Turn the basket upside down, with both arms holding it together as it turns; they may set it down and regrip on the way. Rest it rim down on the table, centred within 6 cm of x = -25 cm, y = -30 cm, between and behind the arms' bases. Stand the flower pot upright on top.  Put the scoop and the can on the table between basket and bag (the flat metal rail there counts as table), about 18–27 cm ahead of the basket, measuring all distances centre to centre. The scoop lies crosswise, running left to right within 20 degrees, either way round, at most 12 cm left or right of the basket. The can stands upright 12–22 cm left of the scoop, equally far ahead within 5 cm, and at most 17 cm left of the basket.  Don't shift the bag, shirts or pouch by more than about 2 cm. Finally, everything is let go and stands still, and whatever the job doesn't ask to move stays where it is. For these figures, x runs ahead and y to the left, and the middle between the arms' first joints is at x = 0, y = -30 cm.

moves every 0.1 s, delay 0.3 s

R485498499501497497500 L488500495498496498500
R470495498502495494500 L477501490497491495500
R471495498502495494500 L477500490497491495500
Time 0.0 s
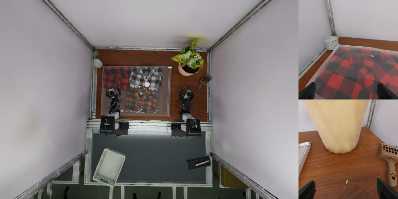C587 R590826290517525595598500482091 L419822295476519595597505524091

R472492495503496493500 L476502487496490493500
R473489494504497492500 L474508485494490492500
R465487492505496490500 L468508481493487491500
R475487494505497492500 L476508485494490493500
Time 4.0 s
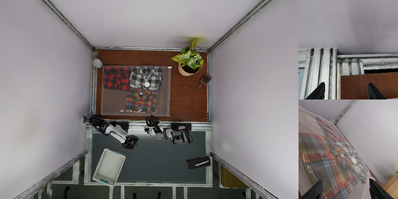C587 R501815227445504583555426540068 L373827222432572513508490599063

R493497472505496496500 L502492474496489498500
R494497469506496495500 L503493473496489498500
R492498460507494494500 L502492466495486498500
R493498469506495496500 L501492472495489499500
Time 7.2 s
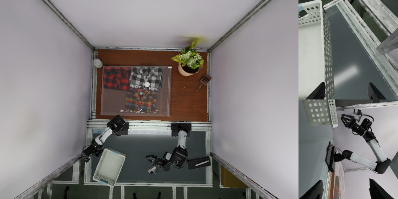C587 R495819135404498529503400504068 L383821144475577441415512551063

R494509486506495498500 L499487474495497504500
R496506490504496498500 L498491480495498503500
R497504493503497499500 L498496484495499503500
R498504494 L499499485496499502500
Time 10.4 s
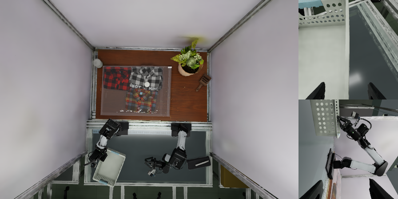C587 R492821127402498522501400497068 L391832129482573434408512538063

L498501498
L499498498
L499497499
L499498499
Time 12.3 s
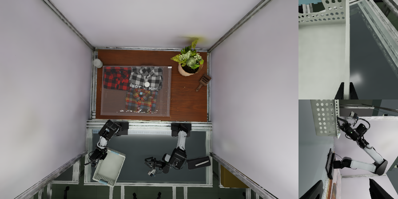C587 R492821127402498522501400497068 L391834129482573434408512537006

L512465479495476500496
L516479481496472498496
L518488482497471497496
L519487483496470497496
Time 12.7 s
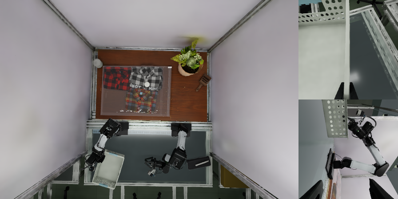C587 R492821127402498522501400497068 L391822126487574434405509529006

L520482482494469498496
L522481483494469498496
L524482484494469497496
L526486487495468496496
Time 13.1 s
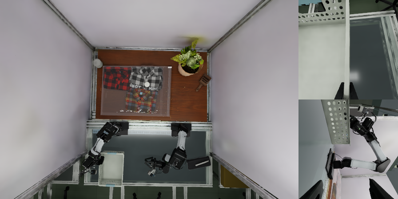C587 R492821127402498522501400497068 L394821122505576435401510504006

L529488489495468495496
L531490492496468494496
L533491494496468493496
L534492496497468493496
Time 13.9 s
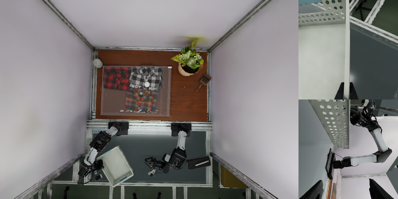C587 R492821127402498522501400497068 L402820113537576447414507449006

L542487510501470490496
L546484513502471489496
L549481515503472489496
L549480518505474488496
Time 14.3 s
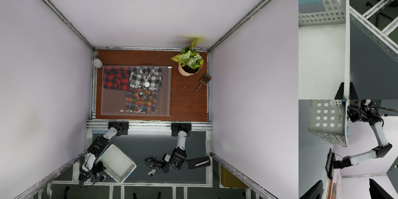C587 R492821127402498522501400497068 L407820111550577460433504426006

L546479520506477488496
L541481521507482488496
L531485520508489489496
L528487518508494489496
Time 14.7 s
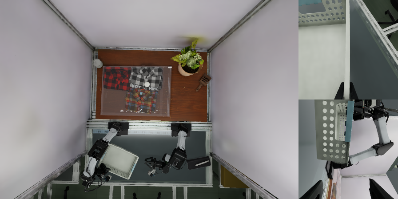C587 R492821127402498522501400497068 L416817111558577473456502410006

L525488515509497489496
L525489513508498490496
L525489512508499490496
L524489511508499490496
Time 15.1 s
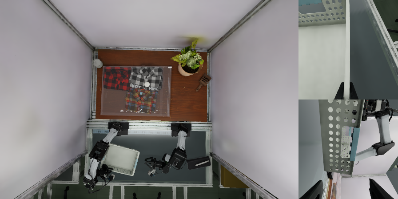C587 R492821127402498522501400497068 L424815112562577484472502404006

L522488511509500490496
L522488511509500490496
L521488511509501490496
L518489512509502490496
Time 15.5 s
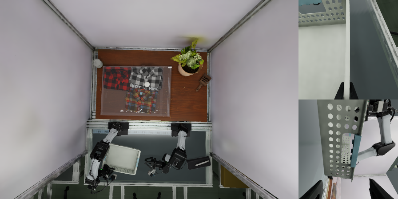C587 R492821127402498522501400497068 L427815112563576486476503403006

L516490512509503490496
L514490512509503490496
L514490512509503490496
L513490512509503490496
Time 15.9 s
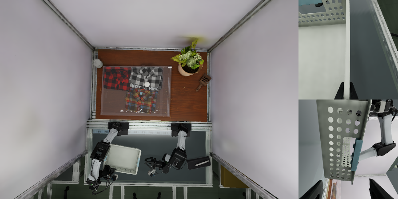C587 R492821127402498522501400497068 L429814112563577488479502402006

L513490512509503490496
L513490512509503491496
L510492511508503493496
L507494508506502495496
L504497506504501497496
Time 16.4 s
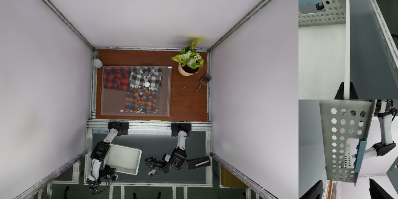C587 R492821127402498522501400497068 L431814113565575489478505403006

L502498504
hold
hold
hold
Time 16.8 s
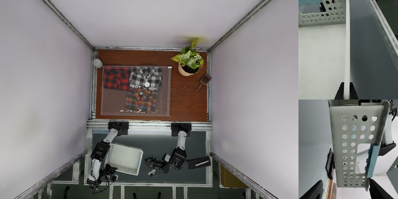C587 R492821127402498522501400497068 L433812115569571491476512404006

hold
R495500501
R491500502
R489500502499501500500
R491501501
R492502499
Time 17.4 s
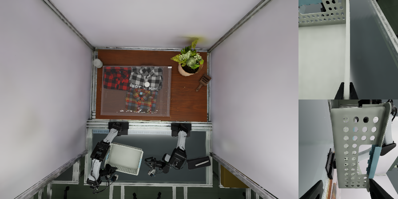C587 R492821128403498522501400497068 L433812115570571492476512404006

R492504499
R490504499
R489504500
R491503499
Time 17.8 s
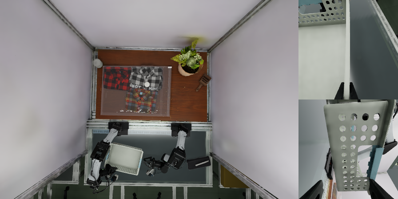C587 R489820129403498524502400499068 L433812115570571492476512404006

R495503497
R497504497
R498504497
R499504497
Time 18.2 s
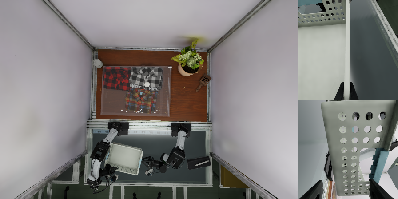C587 R486820130403498524502400499068 L433812115570571492476512404006

R499503497
R499503498
R499502498
hold
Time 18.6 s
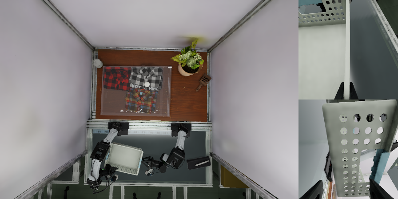C587 R486820129403498524502400498068 L433812115570571492476512404006

hold
hold
hold
R497499502
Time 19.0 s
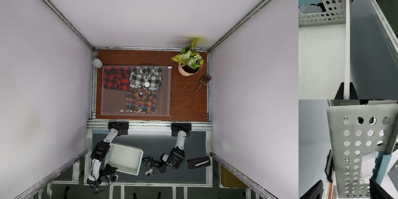C587 R486821129403499523501400498068 L433812115570571492476512404006

R494499502
R494500502
R493500501
R494501501
R495500501
R494500501
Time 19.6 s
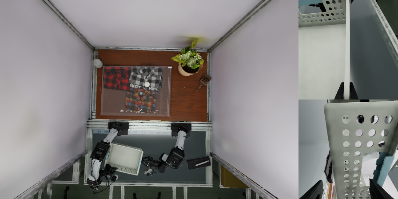C587 R484821129403499523501400498068 L433812115570571492476512404006

R493500501
R494500501
R494500501
R493501501
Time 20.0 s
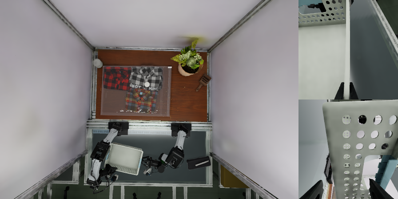C587 R483821130403499523501400498068 L433812115569571492476512404006

R495500500
R494501501
R493500502
R494500501
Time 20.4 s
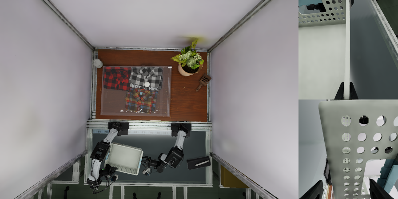C587 R480821130403499523501400498068 L433812115569571492476512404006

R493500501
R493501501
R495501500
R494501501
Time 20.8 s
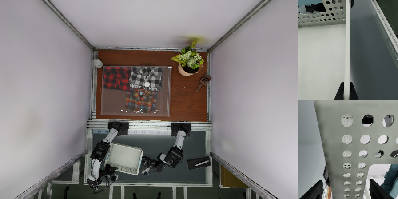C587 R478821131403499523501400498068 L433812115569571492476512404006

R493500501
R494500501
R496500501
R499500500
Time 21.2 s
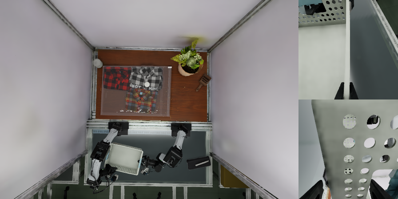C587 R476821131403499523501400498068 L433812115569571492476512404006

hold
hold
hold
R500500500499500500460
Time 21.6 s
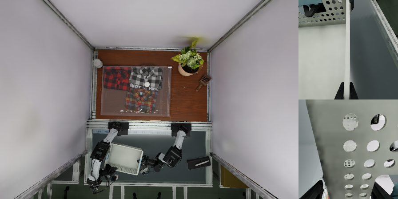C587 R475821131403499523501400498068 L433812115569571492476512404006

R500500500499500500460
R501500500499500500460
R501500500500500500460
R501500500500500500460
R500499500500500500460
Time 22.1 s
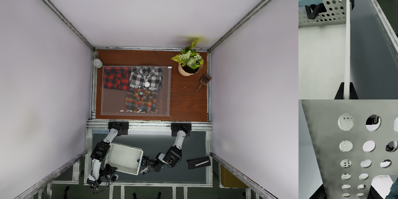C587 R475821131403499523501400498049 L433812115569572492476512404006

R500496497494501501490 L500490499494500501496
R500492493488501502490 L500481499488501502496
R500486489481502504490 L501469499481501504496
R499481487477502505490 L503462499477502505496
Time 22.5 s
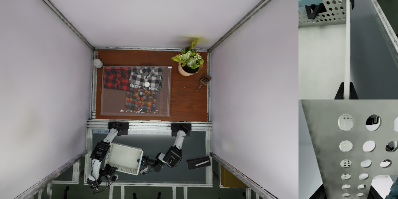C587 R475821131403499523501400499049 L433812115569572492476512404006

R501478486476502505490 L504459499475502505496
R502477486476502505490 L505460499475501505496
R502476487477502505490 L506460499475500504496
R503475486476501505490 L507461498474500504496
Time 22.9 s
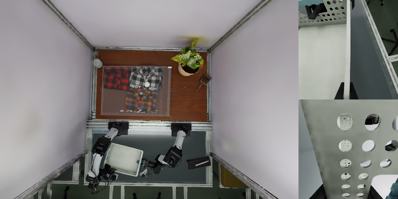C587 R474818128403498524507402520049 L432803116564573476475491404006

R504474486476501505490 L508461499474499504496
R505472486475500505490 L509459499473498505496
R505470485475499505490 L510457500472498505496
R506469485474499506490 L511458500471497505496
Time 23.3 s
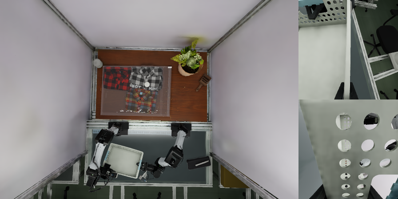C587 R473811124404498527514412545049 L433791117558569457475465410006

R505468486474499506490 L512458502471497506496
R505467486474498506490 L512458502470496506496
R506465487474498506490 L513458503470496506496
R506464487473498506490 L513458504469495507496
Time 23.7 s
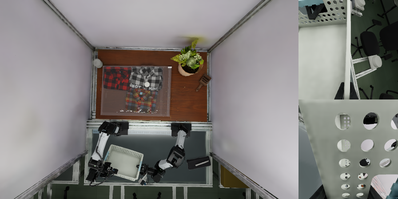C587 R473804121404498528521428566049 L435779120553560439477441422006

R506462488473497507490 L513458505469495507496
R506460489472497507490 L513457506468495508496
R507459490472497507490 L513458508468494508496
R507457491471497508490 L513458509467494508496
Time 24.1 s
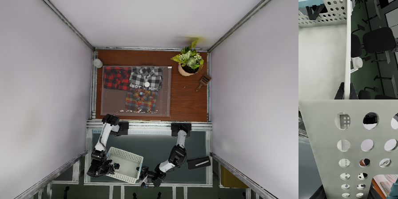C587 R474795118404499529526450582049 L437769124549546426482422440006

R507455493471496508490 L514458511466494509496
R508454494470496508490 L514459512466494509496
R508451496469496508490 L514458514465494510496
R507449497469497509490 L513457515464494510496
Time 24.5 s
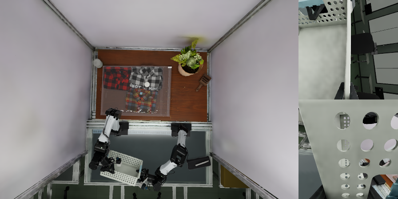C587 R474787116404500529528474592049 L439760129546529416488408462006

R507449499468497509490 L513459517464494510496
R508448501468497509490 L514460518464494511496
R508447504468497509490 L514459522463494511496
R509446506468497510490 L514460523462495512496
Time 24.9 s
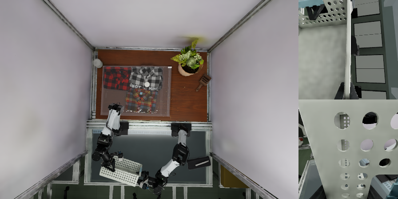C587 R474779115404501529529498596049 L441754135545512411494401484006

R509446509467498510490 L514461526462495512496
R508446511467498510490 L514462528461496512496
R508444514466499510490 L514463530461497513496
R508444517466500510490 L514464532460497513496
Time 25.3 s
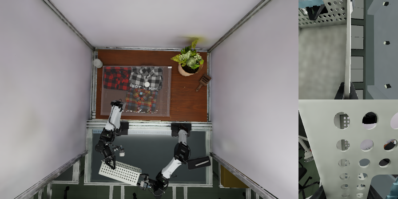C587 R475769115404502528527529592049 L443748142545488412502401514006

R508445520466500511490 L514466534461498513496
R508447522466501511490 L514469536460499514496
R509448525466501511490 L515471538460500514496
R509447526465502511490 L514472539460501514496
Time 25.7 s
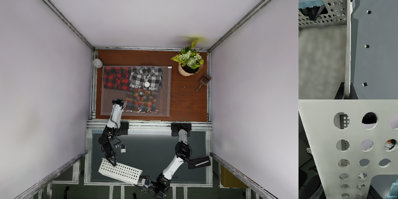C587 R475759117404503528525554580049 L445744148547468418509409540006

R509449529465503511490 L515475540460502514496
R508451531465504512490 L514477541459502515496
R508454533465504512490 L514481541460503515496
R508457534467505512490 L514483541461504515496
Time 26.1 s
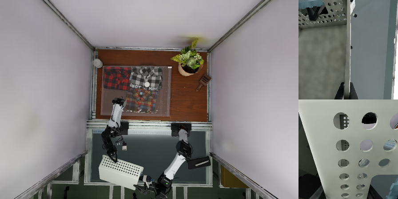C587 R476750121404503528520576562049 L447741155550451428516424563006

R507465529474504509490 L513484534468503513496
R507469528476504509490 L512486532470504512496
R506473526478504508490 L511489530473504511496
R505477525480504507490 L510491527474504510496
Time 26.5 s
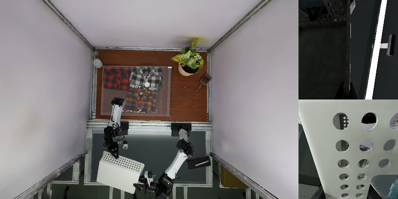C587 R477740126404503529515591539049 L450739163553438442523445580006

R505479522483504506490 L509491525477503509496
R505482521485503505490 L508492523479503509496
R505484520487503505490 L508492520481502508496
R505486519488503505490 L508493519482502508496
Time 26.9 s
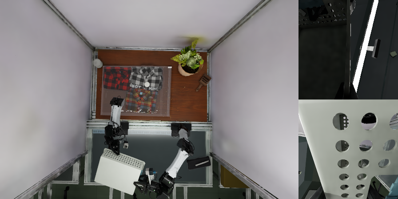C587 R478735131405502532510597522049 L451739168555432452529461588006

R505487518488503504490 L508493519483502508496
R504487518488503504490 L508494519483503508496
R504489516490503503490 L507494517485502507496
R504493512493502502490 L506495513487502506496
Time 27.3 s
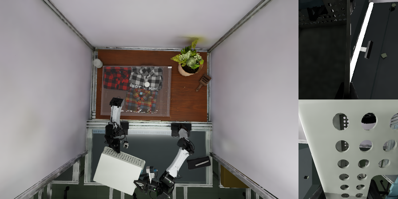C587 R478732133406502533507599513049 L452738171557430457532470590006

R504496510495502501490 L506496510490501505496
R504497508497501501490 L505496509491500505496
R504497508497501501490 L505495509492500504496
R503498508 L505495509492500504496
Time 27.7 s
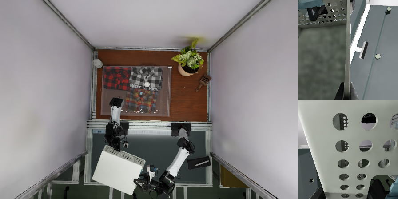C587 R478729136406502535504600505049 L453738173558428461534479591006

R502499506 L505496509493500504496
R502500505 L503496507495500503496
R501502502 L503497505496500502496
R500504501503501498490 L502497504497500502496
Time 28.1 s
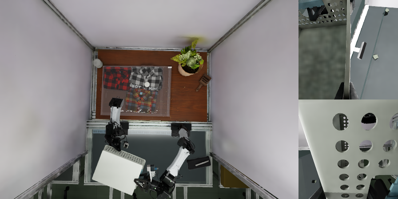C587 R479728137406502535502600501049 L454738174559428464535482592006

R499504500503501498490 L502497504
R499504499504501498490 L501497503
R499504499503501498490 L502498503
R499504499503501498490 L501498503
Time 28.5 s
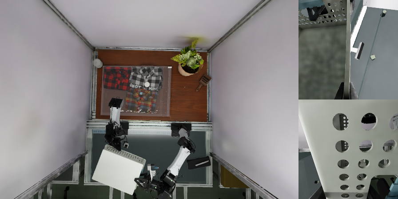C587 R479727138406502535501600498049 L454737175560428466535485592006

R499504499503501498490 L502498503499500501540
R499504499503501498490 L501498503499500501540
R499502499 L497497500500501497527
R498497497496499503490 L490492498500503492500
R498495496495498504490 L488491498500503490500
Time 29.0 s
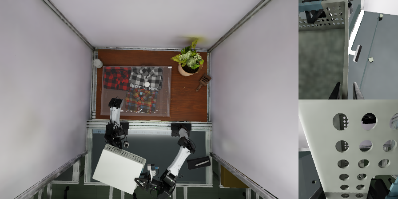C587 R480729139407503536504600503049 L456739176566432468534489593030

R498495495495498504490 L487490497500503490500
R498496496495498503490 L487491497500503490500
R499497496497498502490 L493498494503502495500
R500497497498498501490 L499506491505502500500
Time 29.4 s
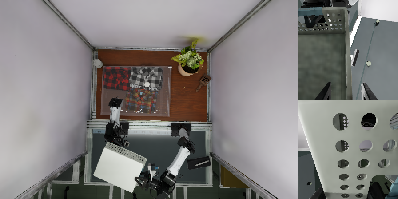C587 R480729139408503538506600505049 L458739177569434469534491594044

R500498497498498501490 L506517489508502507500
R500498498 L512527487511502514500
R501497500 L514534485515500517500
R502496503 L515540482519498517500
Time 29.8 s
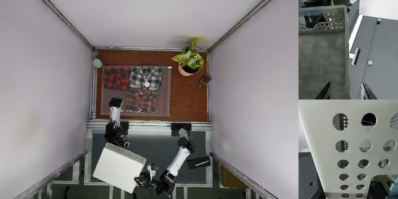C587 R479729139407503538504600503049 L457739176568434467534489593044

R503494506 L513542481524495514500
R504494507 L512542482527494512500
R504494506 L510539484529493509500
R504494506 L508538486530492506500
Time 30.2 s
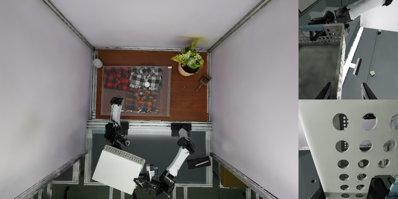C587 R478730137406503534504600501049 L461746175576447462536485592044

R503496503501496501490 L505531488523494504500
R503498500500490501490 L503524490516496502500
R503501496499482501490 L502516493510497501500
R504497492497476501490 L502511496506498501500
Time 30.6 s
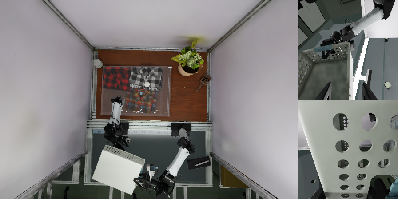C587 R478730137406503535504600502049 L464754172582463455534468588044

R504497491496472502490 L501509497504499501500
R505497490495470502490 L501508498503499501500
R507501488495468502490 L501506498
R508503485494467502490 L501505499
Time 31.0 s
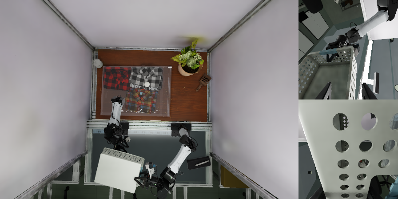C587 R479735136402505521507600506049 L464757171583468454532460586044

R512505484494467502490 L500504498
R515505484493467503490 L500503498
R519506486493466503490 L493495494499503496500
R521506488492466504490 L486487489498507491500
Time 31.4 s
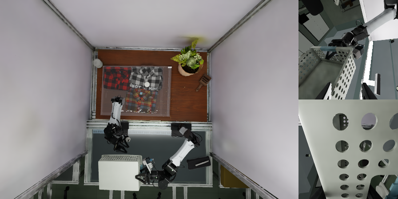C587 R480742135401510495510599508049 L465758171583470454532459585044

R523507491492467505490 L477479485497511486500
R525507493491468505490 L471473484496514482500
R521496491491474507490 L476475490495511484500
R520494493491475508490 L476475495495510483500
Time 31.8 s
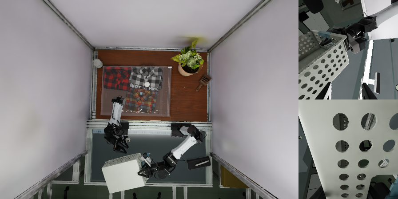C587 R483753135406517471514598512049 L464757170582468453533460585044

R520494496491476509490 L475476497495510483500
R521499501491476510490 L471477494495511481500
R521502504492477510490 L469478495495510481540
R521502504492477510490 L469480496496510481540
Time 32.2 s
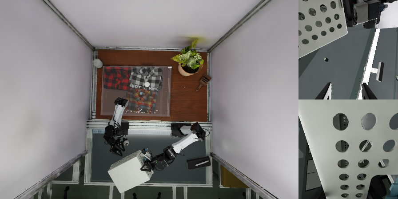C587 R489766136418523448519597514049 L457751166571456445539459582044

R521501504492477511490 L468480498495510481529
R519490500492480512490 L476483501495507484508
R519490500493481513490 L474485502495506484500
R520492502493481514490 L470486500496507483500
